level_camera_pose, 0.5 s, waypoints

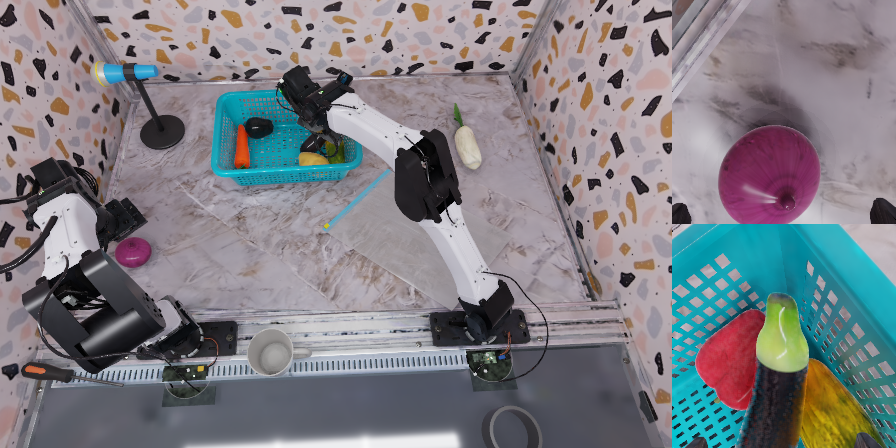R -19 740 674, 11 79 61, 88 22 -43, 64. L -456 749 371, -16 96 25, 73 -5 68, 88. Camera 842, 0 88 47, 100 0 0
R495685419511579561588522457064 L386687343484596525573495568088

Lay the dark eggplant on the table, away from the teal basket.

R495692424509578562588522459064 L388680340487597522574495567089
